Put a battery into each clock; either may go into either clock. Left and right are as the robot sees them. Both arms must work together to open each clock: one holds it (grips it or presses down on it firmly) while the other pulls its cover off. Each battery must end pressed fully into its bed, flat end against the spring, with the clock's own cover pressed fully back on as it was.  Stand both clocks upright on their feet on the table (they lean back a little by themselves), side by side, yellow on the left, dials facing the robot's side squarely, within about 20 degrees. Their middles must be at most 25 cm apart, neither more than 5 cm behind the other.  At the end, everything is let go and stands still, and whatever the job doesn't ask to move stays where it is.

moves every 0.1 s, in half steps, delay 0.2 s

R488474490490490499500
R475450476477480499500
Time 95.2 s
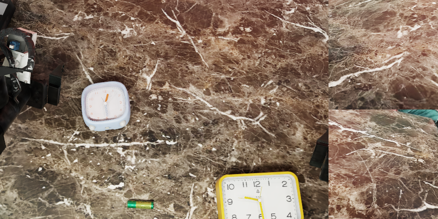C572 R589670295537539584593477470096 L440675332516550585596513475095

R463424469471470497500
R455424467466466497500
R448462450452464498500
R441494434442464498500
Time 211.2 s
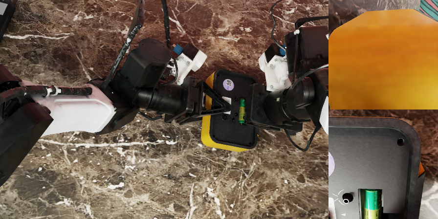C572 R539676304466593514593535492000 L530677307592539493538408497040

R481572458484498494500 L500506497
R480572459484496494500 L498506499
R480572459481496494500 L498506499
R481572458481496494500 L498506499
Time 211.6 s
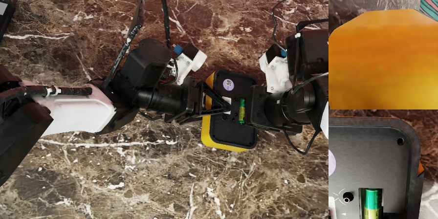C572 R539676304466593516593535492000 L530677307592539493538408497040

R481572458481496494500 L498506499
R480572459481496494500 L498506499
R481572458481496494500 L500506497
R481572458481496494500 L498506499
R490532468481496494500 L498506499
R501494480481496494500 L498506499
R504464485479494498500 L498506499
R508434488480494502500 L500506497
R509420487485494505500 L498506499
R508424478482494509500 L498506499
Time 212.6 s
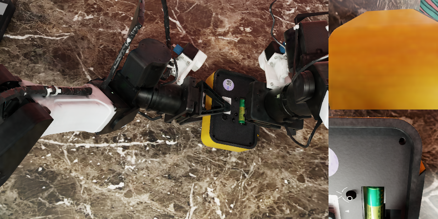C572 R539672305466594509594535492000 L530677307592539493538408497040

R508460472482494506500 L498506499
R503490471482496503500 L500506497
R498508472486496501500 L500506497
R497510482490498499500 L500506497
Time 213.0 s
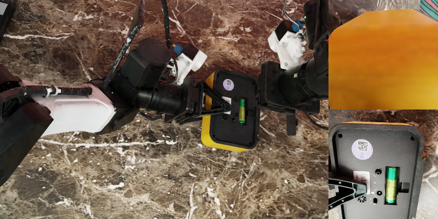C572 R541661305463593505592537493000 L530677307592539493538408497040

R496506492 L498506499
R497504495 L498506499
R498504496 L498506499
R497504497 L498506499
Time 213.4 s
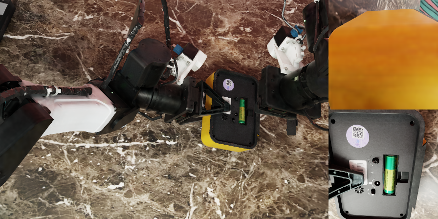C572 R541662303463593502592537492000 L530677307592539493538408497040

R498504499 L500506497
R498504499 L498506499
R498504499 L498506499
R498504499 L500506497
R498504499 L498506499
R498504499 L498506499
L500506497
R498504499 L498506499
L498506499
L500506497
L498506499
L500506497
L500506497
R494522498504502495500 L498506499
R488536498506502492500 L498506499
R488536495508504491500 L500506497
R492524504512504492500 L500506497
R495512512518504491500 L498506499
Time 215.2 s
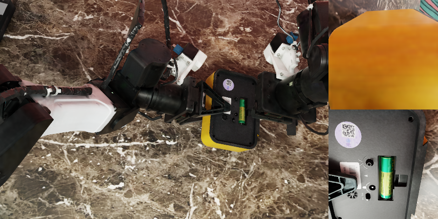C572 R539668301464593499593536492000 L530677307592539493538408497040

R500506513518506491500 L498506499
R501496511516504493500 L498506499
R501492511515504495500 L498506499
R502492510512504495500 L498506499
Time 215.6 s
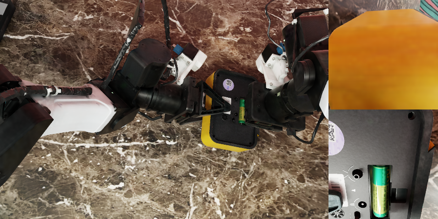C572 R538674301467594502594533492000 L530677307592539493538408497040

R502496507511502496500 L498506499
R502496504508502496500 L500506497
R500500503508502496500 L498506499
R502496501507502498500 L500506497
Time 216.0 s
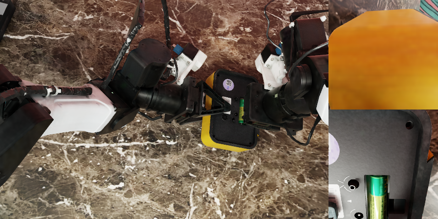C572 R538675302467594504594533492000 L530677307592539493538408497040

R502494501507502498500 L498506499
R500488503507502498500 L500506497
R500488500505502497500 L498506499
R501488498505502497500 L498506499
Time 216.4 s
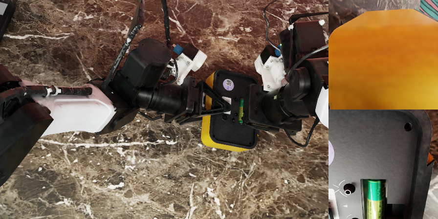C572 R538676302467594505594533492000 L530677307592539493538408497040

R501488498505502497500 L500506497
R501488498505502497500 L500506497
R501488498505502497500 L500506497
R501488498505502497500 L498506499
R500488500 L498506499
R500490503 L498506499
R500492503 L500506497
R502494501 L500506497
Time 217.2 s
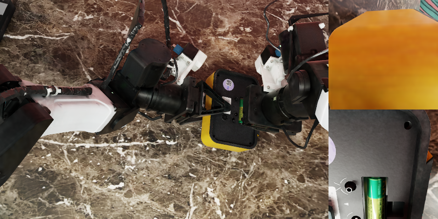C572 R538675302468595507594532492000 L530677307592539493538408497040

R501496498 L498506499
R501496498 L498506499
R501494498 L500506497
R500494500 L500506497
R500494500 L498506499
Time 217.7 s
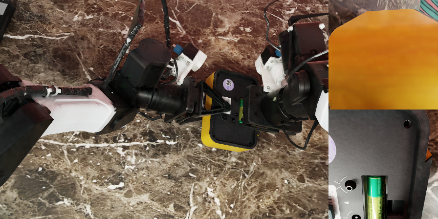C572 R539676301469595506594532492000 L530677307592539493538408497040

R500494500 L498506499
R500494500 L500506497
R500492500 L500506497
R500492500 L498506499
R500494500 L498506499
R500496500 L500506497
L500506497
L498506499
